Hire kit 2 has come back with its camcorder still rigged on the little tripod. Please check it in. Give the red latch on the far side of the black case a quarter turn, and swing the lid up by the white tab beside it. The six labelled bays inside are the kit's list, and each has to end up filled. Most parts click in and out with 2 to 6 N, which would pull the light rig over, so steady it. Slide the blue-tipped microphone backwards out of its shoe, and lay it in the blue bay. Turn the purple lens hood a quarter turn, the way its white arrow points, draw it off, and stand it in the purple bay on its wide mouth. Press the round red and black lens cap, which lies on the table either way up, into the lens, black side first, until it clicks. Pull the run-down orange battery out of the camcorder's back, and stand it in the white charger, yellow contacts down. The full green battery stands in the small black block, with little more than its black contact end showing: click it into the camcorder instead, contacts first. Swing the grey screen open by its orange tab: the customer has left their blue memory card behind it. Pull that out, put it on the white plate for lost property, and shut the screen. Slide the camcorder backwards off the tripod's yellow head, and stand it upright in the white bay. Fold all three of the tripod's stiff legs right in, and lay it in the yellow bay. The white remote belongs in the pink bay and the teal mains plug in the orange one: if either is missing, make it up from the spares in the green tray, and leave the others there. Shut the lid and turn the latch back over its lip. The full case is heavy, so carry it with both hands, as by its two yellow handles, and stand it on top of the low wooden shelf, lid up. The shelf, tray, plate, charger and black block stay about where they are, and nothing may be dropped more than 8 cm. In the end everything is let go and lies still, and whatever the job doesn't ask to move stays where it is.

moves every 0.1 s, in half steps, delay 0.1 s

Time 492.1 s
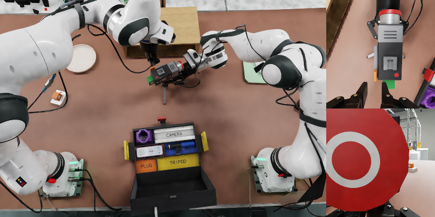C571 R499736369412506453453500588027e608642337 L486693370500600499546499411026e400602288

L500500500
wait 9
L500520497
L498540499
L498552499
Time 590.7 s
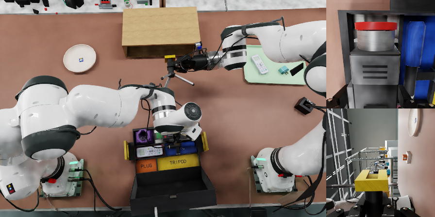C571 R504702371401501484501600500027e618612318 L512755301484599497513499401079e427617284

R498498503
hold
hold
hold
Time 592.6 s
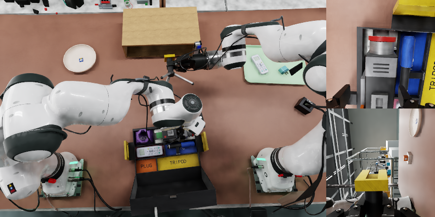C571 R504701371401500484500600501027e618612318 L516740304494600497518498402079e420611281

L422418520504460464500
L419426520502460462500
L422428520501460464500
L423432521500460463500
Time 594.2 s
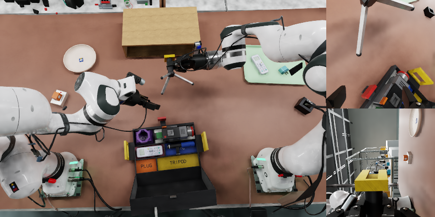C571 R504702371401500484500600501027e618612318 L490712328567574506562448441090e382592265

L483450534476480451500
L486452539476480451500
L487454542476480451500
L493456544473482451500
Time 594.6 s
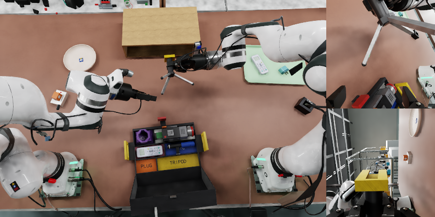C571 R504702371401500484500600501027e618612318 L488709335581558507554429455090e380592267

L496462546472484453500
L504470550472486453500
L509480553471486455500
L517488554471488455500
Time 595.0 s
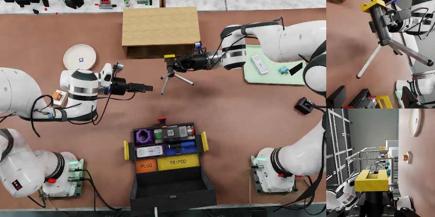C571 R504702371401500484500600501027e618612318 L487703342592538508539413470090e379593270

L522492558470490456500
L523496546478494469500
L526496546480496473500
L530494541479496475500
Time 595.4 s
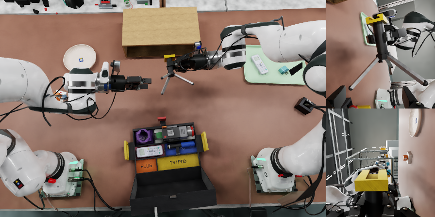C571 R504702371401500484500600501027e618612318 L488703349597521509522404483090e385595278

L530488537479498475500
L525490533482498477500
L523492529482498480500
L520492527486500482500
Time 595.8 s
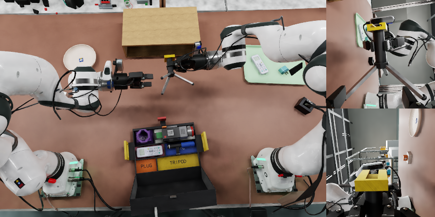C571 R504702371401500484500600501027e618612318 L491702353599511509512401491090e390598284

L520492524484500484500
L518490523484500484500
L518490523486500485500
L514490515489500487500
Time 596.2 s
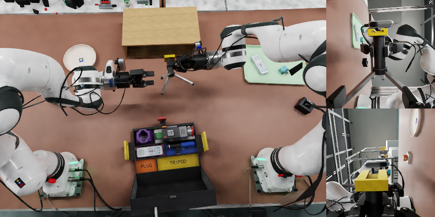C571 R504702371401500484500600501027e618612318 L493702356599505509505400496090e394600288

L512492511491500491500
L508490506493500493500
L508488503494502495500
L508486503494502495500
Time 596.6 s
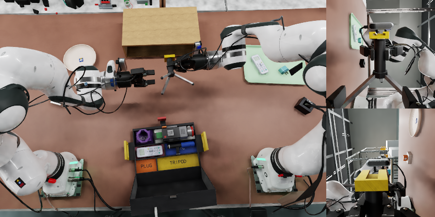C571 R504702371401500484500600501027e618612318 L493703358599502510502400498090e395601290

L508488503495502496500
L506490502
L503496500
hold
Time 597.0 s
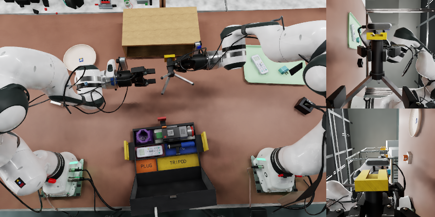C571 R504702371401500484500600501027e618612318 L494701358600501510501400500090e395601290

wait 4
L502500497
L502500497
L502500497
hold
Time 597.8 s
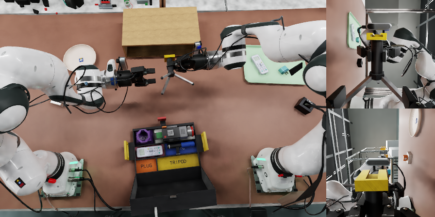C571 R504702371401500484500600501027e618612318 L494701358600500509500400500090e396601291

hold
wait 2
L523500499
L544500500501502498500
L562502503
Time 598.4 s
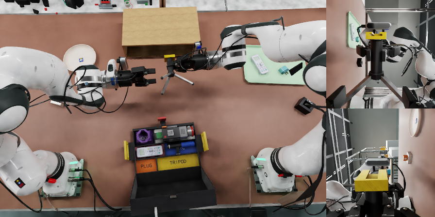C571 R504702371401500484500600501027e618612318 L495701358600500509500400500090e396601291

L567506506
L553508511
L545508513
L537506514
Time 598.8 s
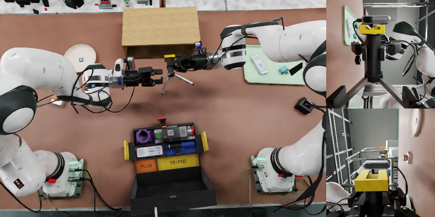C571 R504702371401500484500600501027e618612318 L504701357600499505500400499090e400603292

L534504515499494502500
L529502514499494502500
L528502513497494500500
L525502513497494500500
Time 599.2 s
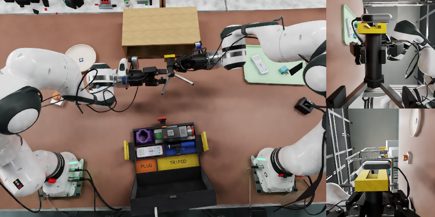C571 R504702371401500484500600501027e618612318 L507701357600500505500400498090e402604292

L525504513497494500500
L525504513497494500500
L519504511497492500500
L515504511497492500500
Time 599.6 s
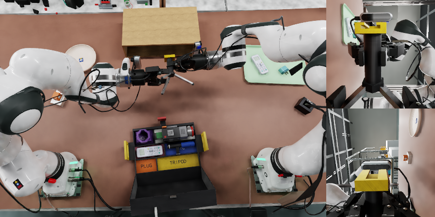C571 R504702371401500484500600501027e618612318 L510701358600500505500400498090e403605292

L509502509497492500500
L506502509498494499500
L505502511498494499460
L505502511498494499460
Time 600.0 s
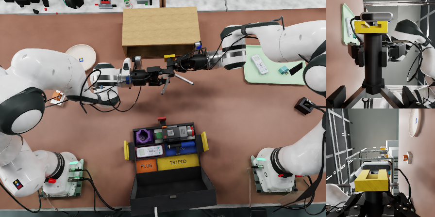C571 R504702371401500484500600501027e618612318 L511701358600500505500400499089e403605293

L504502508498494499460
L505500504500498500467
R500500507 L505498496500500500482
R499500509 L501498496500500500491
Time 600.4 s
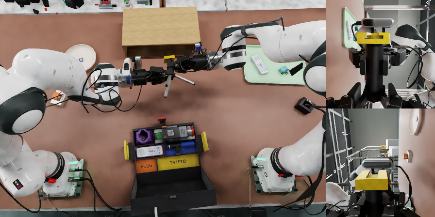C571 R504702370401500483500600501027e618612318 L512701360600500508500400500045e404605293

R499500509
R497500508
R497500508 L496498499
R497500508 L496498499
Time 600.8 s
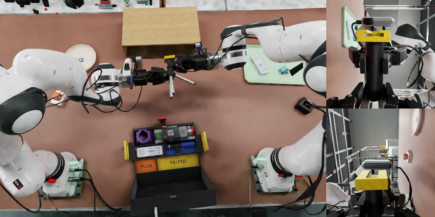C571 R504702370401500483500600501027e618612318 L512701359600500508500400500039e404605293

R497500508 L496498499
R497500508 L496498499
R497500508 L496498499
R497500508 L496498499
R497500508 L497498498502500501540
R498500506 L498498496502500501540
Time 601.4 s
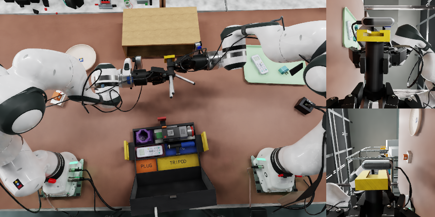C571 R504702370401500484500600501027e618612318 L512701359600500508500400500040e404605293

L498498496502502501539
L497500498502500501526
R499502494 L496500499500500500513
R500502493 L496500499
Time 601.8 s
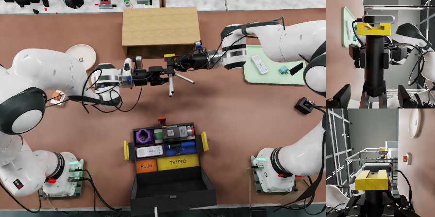C571 R504701372401501485500600502027e618612318 L512701359600500508500400500078e404605293

R500502493 L496498499
R500502493 L497498500
R500502493 L497496500
R500502493 L497496500
R500502493 L497496500
R500502493 L497496500
R500502493
R499500494
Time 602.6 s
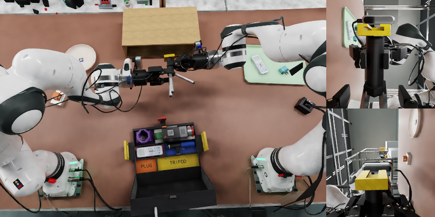C571 R504701372401501485500600501027e618612318 L512701359600500508500400500079e404605293

hold
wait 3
L505500486
L509500477
L511500471
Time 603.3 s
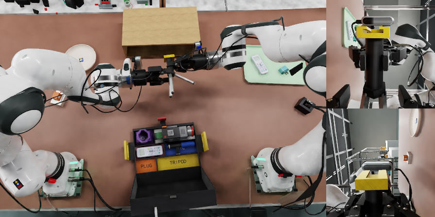C571 R504701371401500484500600500027e618612318 L511701359600500508500400500079e403605292

L511498474
L512498477
L512498479
L512498479
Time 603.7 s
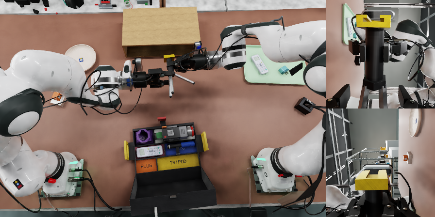C571 R504701371401500484500600500027e618612318 L512701356600500507500400500079e403604292

L514498478
L515498479
L513498485
L511500491
